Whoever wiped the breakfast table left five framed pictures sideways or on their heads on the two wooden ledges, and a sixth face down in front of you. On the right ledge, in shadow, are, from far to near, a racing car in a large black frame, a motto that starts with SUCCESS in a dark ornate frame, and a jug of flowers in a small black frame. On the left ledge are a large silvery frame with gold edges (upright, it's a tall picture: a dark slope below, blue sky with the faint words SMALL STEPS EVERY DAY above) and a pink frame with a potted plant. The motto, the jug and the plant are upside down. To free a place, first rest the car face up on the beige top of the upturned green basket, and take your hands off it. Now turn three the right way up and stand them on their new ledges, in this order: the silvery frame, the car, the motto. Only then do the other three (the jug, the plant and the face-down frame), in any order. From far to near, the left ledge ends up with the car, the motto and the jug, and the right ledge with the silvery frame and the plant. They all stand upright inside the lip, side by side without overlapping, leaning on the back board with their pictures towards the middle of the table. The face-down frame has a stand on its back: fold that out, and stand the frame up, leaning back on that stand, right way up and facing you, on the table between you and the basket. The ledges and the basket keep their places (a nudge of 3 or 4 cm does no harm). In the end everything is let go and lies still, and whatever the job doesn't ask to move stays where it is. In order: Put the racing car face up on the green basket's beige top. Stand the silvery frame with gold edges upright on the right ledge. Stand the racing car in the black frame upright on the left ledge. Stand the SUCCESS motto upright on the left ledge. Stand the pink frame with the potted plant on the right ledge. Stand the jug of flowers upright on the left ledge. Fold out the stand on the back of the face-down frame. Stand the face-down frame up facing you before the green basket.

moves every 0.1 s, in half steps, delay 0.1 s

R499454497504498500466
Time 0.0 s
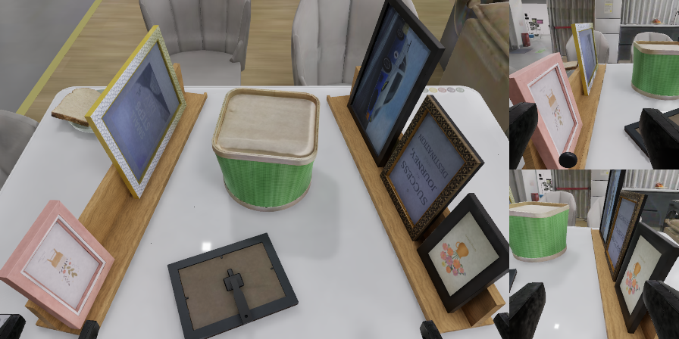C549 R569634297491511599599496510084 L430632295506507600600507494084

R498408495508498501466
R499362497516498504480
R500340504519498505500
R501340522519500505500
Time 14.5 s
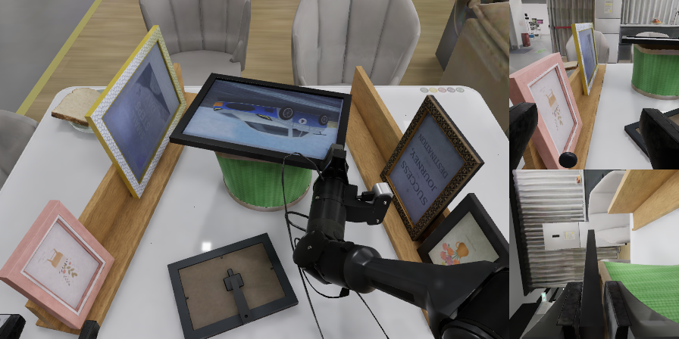C549 R534628372523508597496600493015 L430632295506507600600507494084

R498504506516494491490
R498506506516494491490
R496504505514494492490
R496500505514496492490
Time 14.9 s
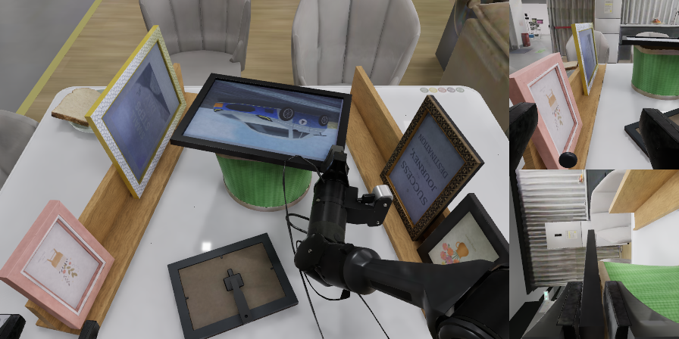C549 R535629372522506597496600495015 L430632295506507600600507494084

R496500505512496492490
R496500505512496492490
R494500504512496492490
R496500505512496492490
R494496504512496492490
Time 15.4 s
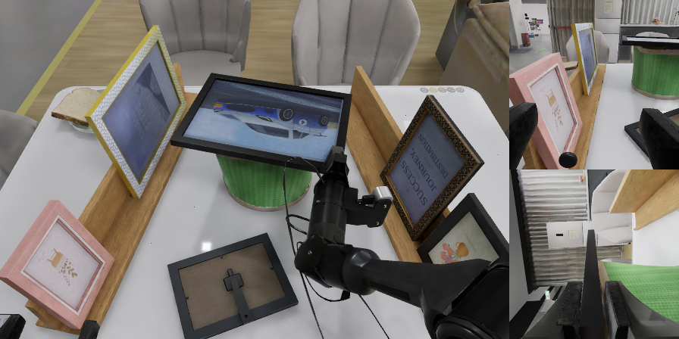C549 R535630372522505597496600496015 L430632295506507600600507494084

R494494504508496495490
R495492502506496496490
R494490500
R494490498
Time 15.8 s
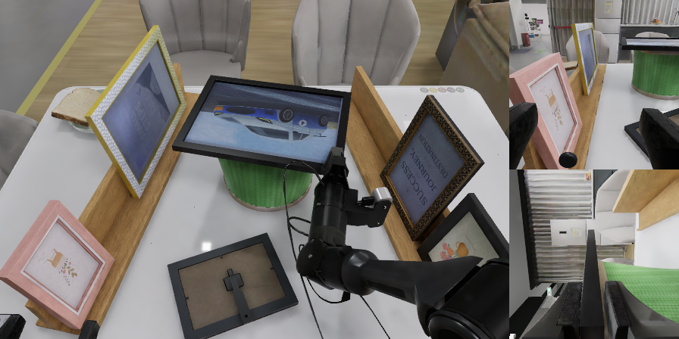C549 R535631373521502598500600498015 L430632295506507600600507494084

R494490498
R496490499
R498490499
R498490499
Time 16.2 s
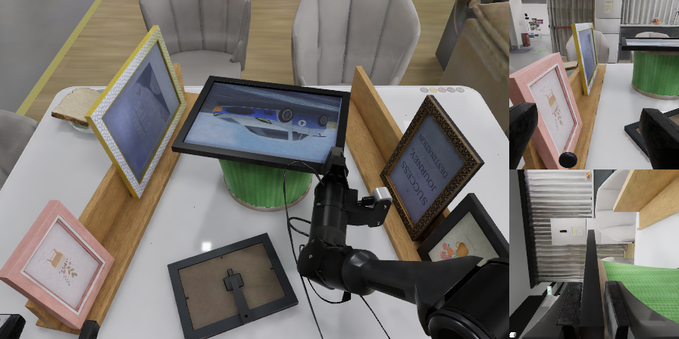C549 R535631373520502598500600499015 L430632295506507600600507494084

R501490498
R501490498
R501492498
R501492498
R501492498
R501492498
R501492498
R501492498
R503492499
R504494500
R504494500
R504494500
R504494500504504501538
R504494500504502501538
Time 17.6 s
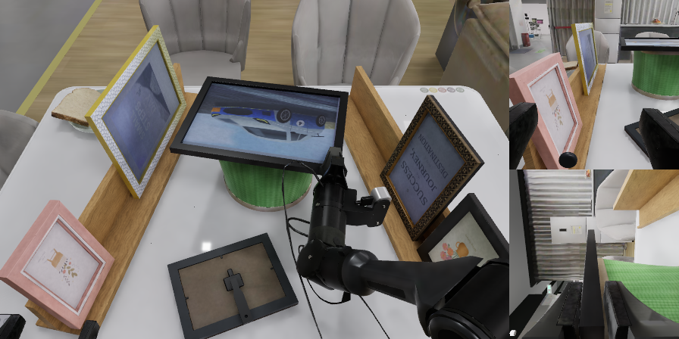C549 R534631373520502598499600499018 L430632295506507600600507494084

R506494500503504499530
R510504502500504496510
R513508500500506496500
R513506500500506496500
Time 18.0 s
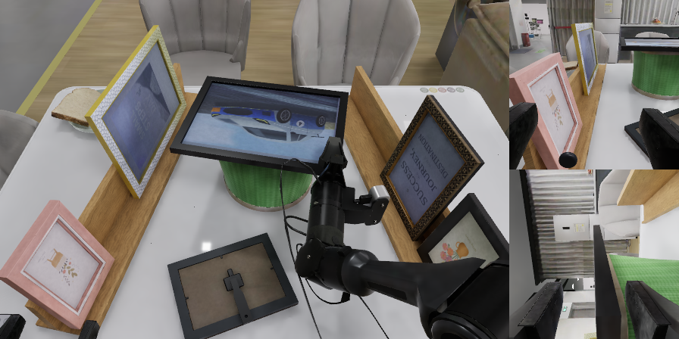C549 R533629372518500598497600500052 L430632295506507600600507494084

R513506500500506496500
R506508502501498498500
R499508502501490498500
R492508499501478498500
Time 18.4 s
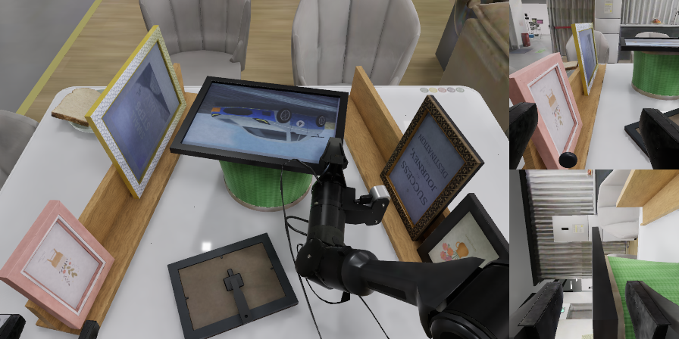C549 R533629373518500598498600500052 L430632295506507600600507494084

R484510496499470497500
R479508494498460499500
R475510493496456500500
R473518492489452500500
